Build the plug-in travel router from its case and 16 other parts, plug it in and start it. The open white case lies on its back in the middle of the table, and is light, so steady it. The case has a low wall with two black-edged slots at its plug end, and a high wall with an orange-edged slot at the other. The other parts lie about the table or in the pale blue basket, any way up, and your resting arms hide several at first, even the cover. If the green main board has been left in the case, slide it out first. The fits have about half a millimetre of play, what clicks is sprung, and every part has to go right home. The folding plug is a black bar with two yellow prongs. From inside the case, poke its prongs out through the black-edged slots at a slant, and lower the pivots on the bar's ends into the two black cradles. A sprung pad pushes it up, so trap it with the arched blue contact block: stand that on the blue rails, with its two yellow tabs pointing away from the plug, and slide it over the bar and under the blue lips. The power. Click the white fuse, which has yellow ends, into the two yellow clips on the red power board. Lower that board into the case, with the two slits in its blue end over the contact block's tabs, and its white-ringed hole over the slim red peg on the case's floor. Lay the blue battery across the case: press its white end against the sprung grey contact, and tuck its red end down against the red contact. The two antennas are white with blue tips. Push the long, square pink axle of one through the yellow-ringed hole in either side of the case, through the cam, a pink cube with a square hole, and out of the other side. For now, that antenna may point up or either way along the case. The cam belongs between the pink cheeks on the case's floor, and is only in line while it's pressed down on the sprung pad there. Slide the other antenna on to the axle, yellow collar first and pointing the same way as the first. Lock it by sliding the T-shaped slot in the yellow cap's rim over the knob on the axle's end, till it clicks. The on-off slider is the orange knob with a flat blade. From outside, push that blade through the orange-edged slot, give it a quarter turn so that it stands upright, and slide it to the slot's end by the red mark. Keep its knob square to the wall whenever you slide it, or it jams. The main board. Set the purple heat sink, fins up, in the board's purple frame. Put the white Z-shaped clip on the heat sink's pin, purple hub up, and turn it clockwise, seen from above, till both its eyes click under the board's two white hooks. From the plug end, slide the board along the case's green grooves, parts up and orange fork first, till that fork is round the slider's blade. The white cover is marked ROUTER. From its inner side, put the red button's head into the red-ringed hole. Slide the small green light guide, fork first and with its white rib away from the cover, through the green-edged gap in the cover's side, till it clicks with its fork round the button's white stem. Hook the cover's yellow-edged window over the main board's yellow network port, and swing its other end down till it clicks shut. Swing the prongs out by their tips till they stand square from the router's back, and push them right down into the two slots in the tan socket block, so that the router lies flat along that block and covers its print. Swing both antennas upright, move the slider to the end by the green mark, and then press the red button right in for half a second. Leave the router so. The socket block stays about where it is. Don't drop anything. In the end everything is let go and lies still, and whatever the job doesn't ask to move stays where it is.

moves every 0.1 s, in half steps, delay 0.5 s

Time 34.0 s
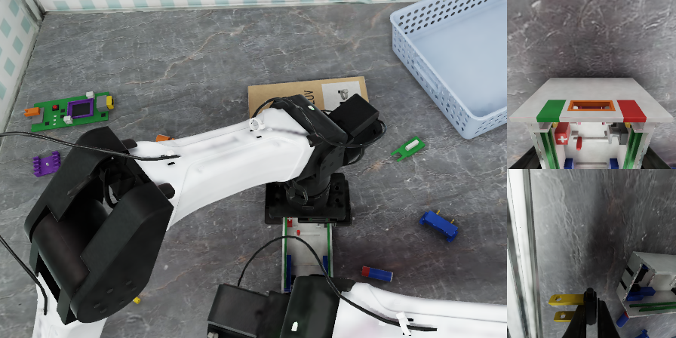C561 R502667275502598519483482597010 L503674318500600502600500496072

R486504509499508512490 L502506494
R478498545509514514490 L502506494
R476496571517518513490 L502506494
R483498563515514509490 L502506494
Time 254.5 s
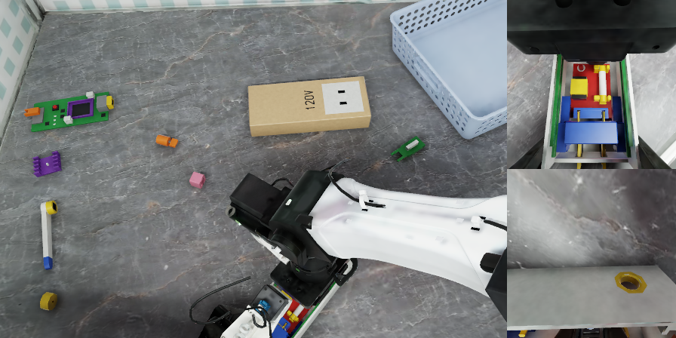C561 R505677294505600498564498577019 L488673276543575550576500435072

R496452500 L492508492
R496452502504500502500 L494508492
R485454511508500508500 L492508492496504506490
R483450513508500508500 L492508494496504506490
R483448513511500509500 L492508492496504506490
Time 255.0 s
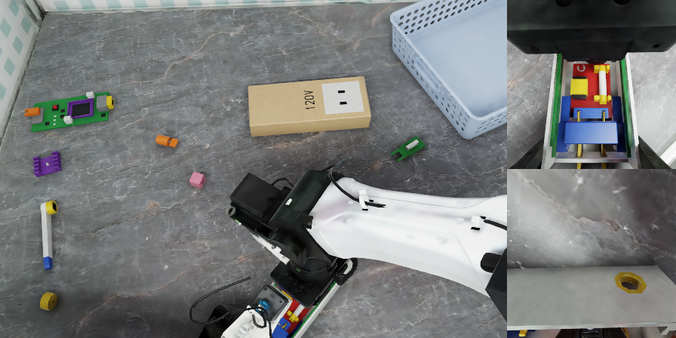C561 R505676294505600498564498577017 L488673276543575550576500436072

R483450513511500509500 L492508492496504506490
R481454515511500511500 L492508492496504506490
R481456515511500511500 L492508492496504506490
R481456515513500511500 L492508492496504506490
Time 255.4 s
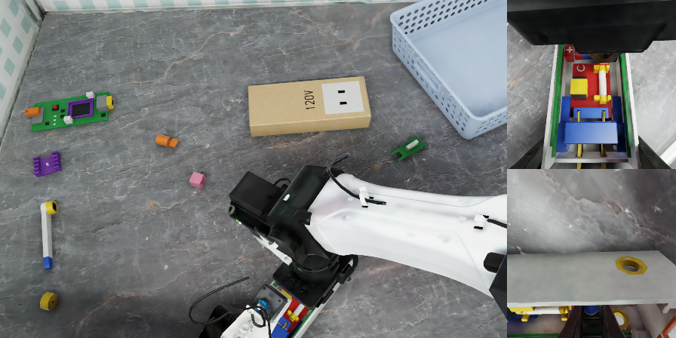C561 R507675293509599494564499577016 L488673276543575551577499436072

R481458515513500511500 L492508494496504506490
R479458515513500511500 L492508492496504506490
R479462515511500511500 L492508492496504506490
R477474517511500511500 L492508492496504506490
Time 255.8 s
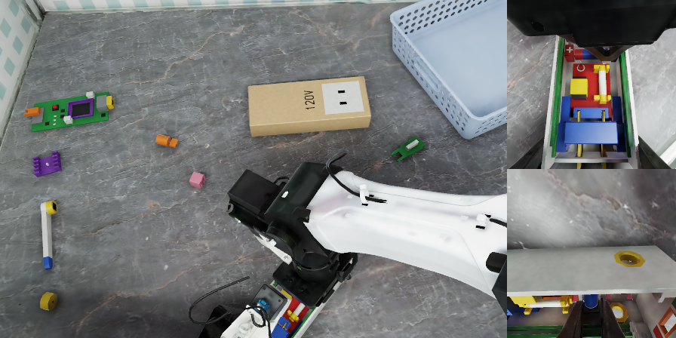C561 R507673293510599494564499577016 L488673276543575551577499436072

R477488521511500509500 L492508492496504506490
R475498523511500511500 L492508492496506506490
R475500521511500511500 L494508492496506506490
R475500519509500510500 L494508492498508508490
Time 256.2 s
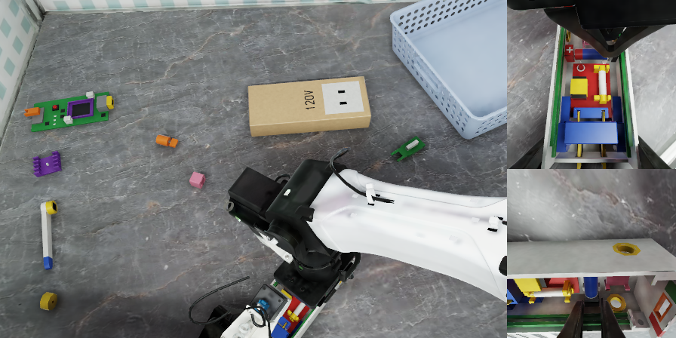C561 R507670292509599494564499577016 L488672276543575551577499437072

R477500519509500510500 L494508492498508508490
R481500517508500508500 L493508490498508508490
R487502513506500506500 L493508490498508508490
R492502508 L493510490498510508490
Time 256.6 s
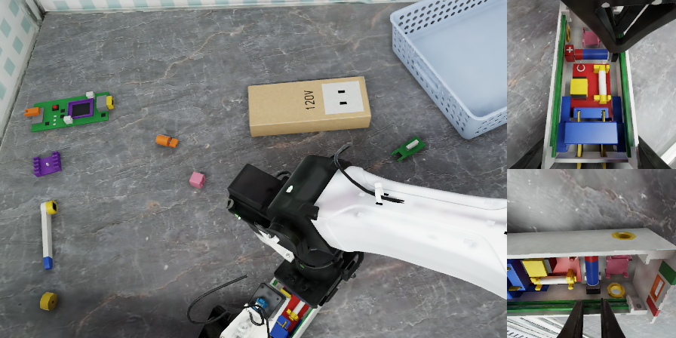C561 R507668292509599494564499577016 L488672276542575551578498438072

R496500504 L493510490499510510490
R500500500 L493510490499510510490
L493510490499510510490
R502500498500500500494 L493510490499510510490
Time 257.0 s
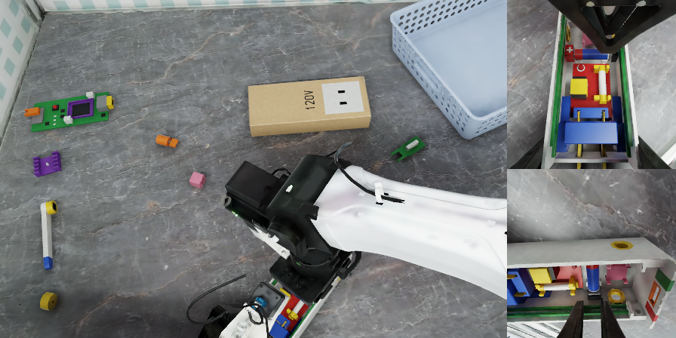C561 R505668293506600497564499577016 L488672276542575551579497439072

R502500498500500500494 L493510490499510510490
R502500498500500500492 L493510490499510510490
R502500498500500500493 L493510490499510510490
R502500498498500498495 L493510490499510510490
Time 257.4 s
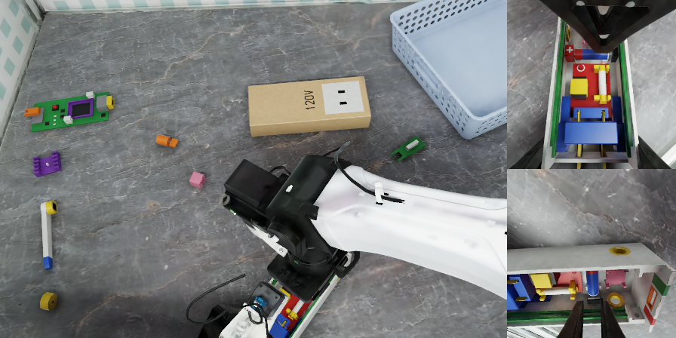C561 R504668294504600498564499577016 L488672277542575551579497439072

L493510490499510510490
L493508490498510508490
L493510490498510508490
L493510490499510510490
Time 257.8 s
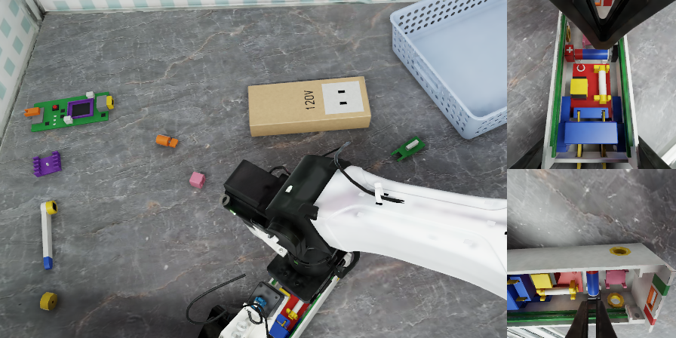C561 R504668294504600498564498577004 L488672277542575551579497439072

R500500500 L493510490499510510490
L493508490498510508490
R494502506 L493510490498510508490
R491504513500502498500 L493508490498510508490
R491514513 L493508490498510508490
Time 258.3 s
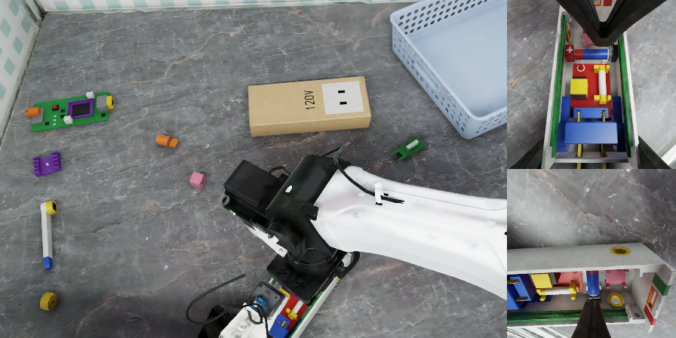C561 R504668294504600498564498577000 L487672277542575551579497439072

R496526508 L493510490498510508490
R502534504 L493510490498510508490
R500530504 L493510490498510508490
R500532506 L493510490498510508490
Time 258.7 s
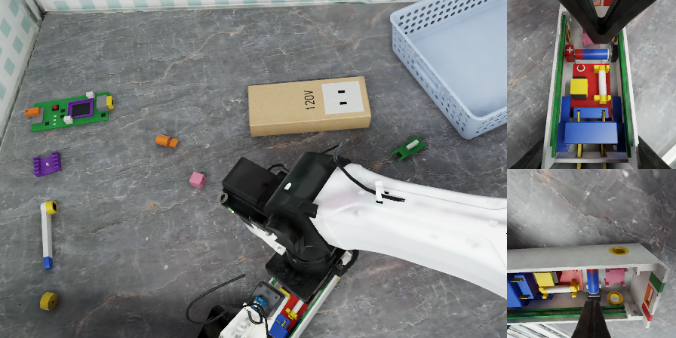C561 R503667295504600499564499577000 L487672277542575551579497439072

R500534506 L493508490498510508490
R502534506 L493510490498510508490
R504532502 L493510490498510508490
R506528500 L493510490498510508490
